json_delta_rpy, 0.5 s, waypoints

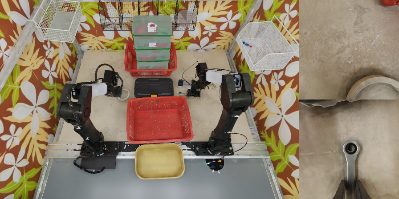R 346 -214 13, 9 33 -94, 97 -24 1, 16. L 358 248 16, 43 -7 -90, -18 -98 0, 9. Camera -185 27 887, 49 1 -87, 0 -100 -1

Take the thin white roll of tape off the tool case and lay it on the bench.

{"right": {"position": {"x": -2.2, "y": 0.2, "z": -2.9}, "rotation": {"roll": -0.2, "pitch": 0.4, "yaw": 0.2}, "grip": 0.03}, "left": {"position": {"x": 0.7, "y": 0.0, "z": 0.4}, "rotation": {"roll": -0.3, "pitch": -0.3, "yaw": 0.3}, "grip": 0.00}}
